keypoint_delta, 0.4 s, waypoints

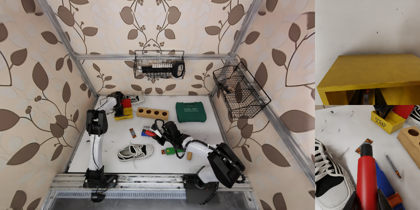R -32 792 382, -74 56 37, 44 -2 90, 29. L -327 888 615, -7 99 10, -17 -11 98, 18. Camera 912, -1 77 63, 100 1 0

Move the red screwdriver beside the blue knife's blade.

R500501500513501526488502475 L500495500501500497499500506
